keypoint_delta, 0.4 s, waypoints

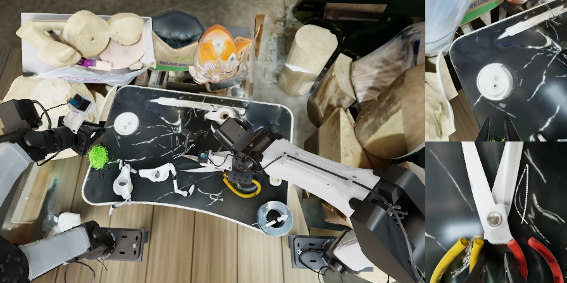R 44 697 152, -19 98 4, 15 -1 99, 23. L -342 626 254, 41 75 52, 80 -2 -60, 18. Camera 712, -2 95 32, 100 3 0

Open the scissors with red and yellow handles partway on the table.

R504502494499499494502500503 L500500500497500503504500497
